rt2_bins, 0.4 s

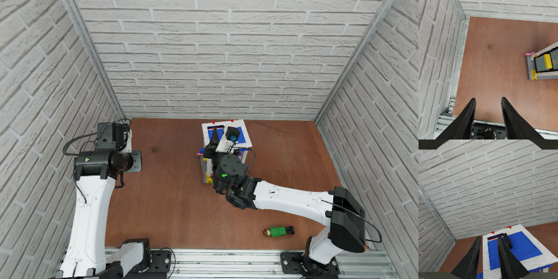R 327 32 373, 100 2 7, 4 -96 -28, 27. L 257 332 296, 54 9 -83, 12 -99 -3, 41. Camera -121 68 897, 62 0 -78, 1 -100 1

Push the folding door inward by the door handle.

0 108 133 99 120 131 116 180 124 134 126 128 128 133 138
